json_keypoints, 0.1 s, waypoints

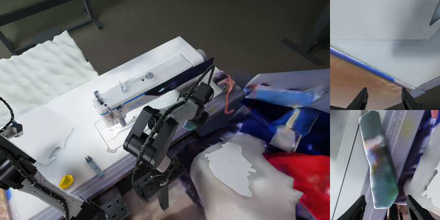R 111 -401 57, 21 -32 -92, -94 -33 -10, 61. L 372 309 103, -12 14 -98, -80 -60 2, 50. Camera -210 -33 862, 45 -30 -84, -58 -81 -2
{"right": {"points": [86.2, -362.5, 167.7, 149.2, -388.2, 61.0, 73.5, -414.4, 53.0]}, "left": {"points": [386.8, 292.8, 221.4, 343.9, 288.0, 104.1, 399.8, 330.3, 102.8]}}

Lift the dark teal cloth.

{"right": {"points": [83.2, -376.1, 172.9, 158.0, -382.0, 66.2, 64.6, -420.7, 51.8]}, "left": {"points": [387.9, 292.5, 218.8, 345.3, 288.1, 101.5, 400.4, 329.9, 100.4]}}
